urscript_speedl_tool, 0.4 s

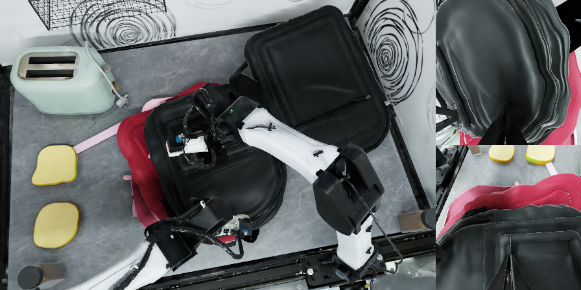R -55 797 239, -50 84 -20, -29 5 96, 7. L -12 820 113, 28 85 45, -5 48 -88, 0. Camera 894, 0 95 33, 100 0 0

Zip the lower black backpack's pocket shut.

speedl(in_tool([-0.068, 0.004, -0.039, -0.01, -0.01, 0.00]), a=5) # right
rq_move(255) # right
speedl(in_tool([0.000, -0.002, 0.001, 0.01, -0.01, -0.01]), a=5) # left
rq_move(255) # left
